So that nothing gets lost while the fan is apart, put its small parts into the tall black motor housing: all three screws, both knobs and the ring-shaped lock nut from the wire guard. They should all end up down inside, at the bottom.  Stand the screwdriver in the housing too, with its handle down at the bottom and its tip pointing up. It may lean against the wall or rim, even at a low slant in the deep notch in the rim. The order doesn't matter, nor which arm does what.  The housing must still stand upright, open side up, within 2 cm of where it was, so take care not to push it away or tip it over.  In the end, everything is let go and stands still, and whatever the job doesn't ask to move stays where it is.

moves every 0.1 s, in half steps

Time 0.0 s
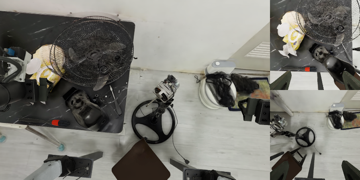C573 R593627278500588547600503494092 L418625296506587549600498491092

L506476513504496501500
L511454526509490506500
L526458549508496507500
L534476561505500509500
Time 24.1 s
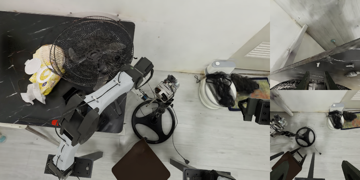C573 R593627278500588547600503494092 L487697323482594529429508430027

L484520509
L483516510
L485514511
L485518511
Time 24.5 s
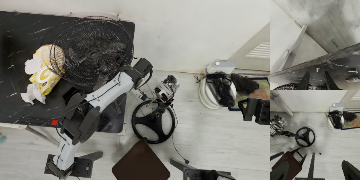C573 R593627278500588547600503494092 L486700324481594529429508430027

L486518509
L491510505
L497504501500500500500
hold
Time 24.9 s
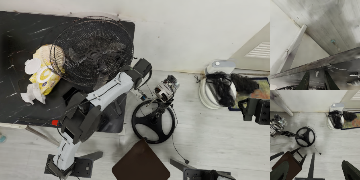C573 R593627278500588547600503494092 L486701324481594529429507430027

hold
L497500503
L497500503
L497500503
L497500503
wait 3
L497500501500498500495
L497500501500498500495
L497500501500498500495
L497500501500498500495
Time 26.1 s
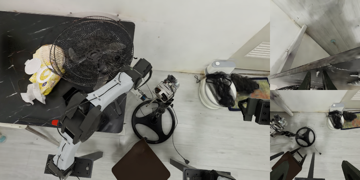C573 R593627278500588547600503494092 L486701324481594529428507431021

L497500501498498499495
L497500501498500499495
L497500501500500500495
L497500501500500500495
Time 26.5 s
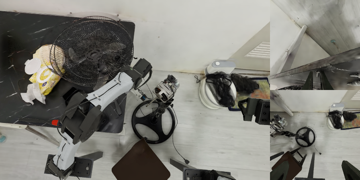C573 R593627278500588547600503494092 L486701324481594529428507431014

L497500501500498500495
L497500501500498500495
L497500501500500500495
L497500501500500500495
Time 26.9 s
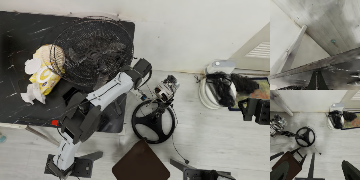C573 R593627278500588547600503494092 L486701324481594529428508431003

hold
hold
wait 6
L491470494501500498500
L485440490503498497500
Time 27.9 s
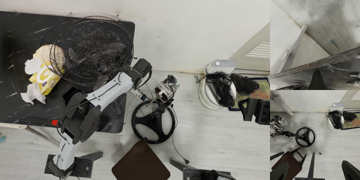C573 R593627278500588547600503494092 L485701323481594529429507430002

L473434491506496496500
L474430500510496491500
L483436506513496490500
L499456504509500493500
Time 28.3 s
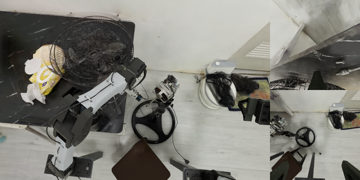C573 R593627278500588547600503494092 L480697322481594528431507428002

L511474500506502496500
L514480497503504497500
L516484498503504497500
L517488496503504499500
L517492494
L518498492502506501500
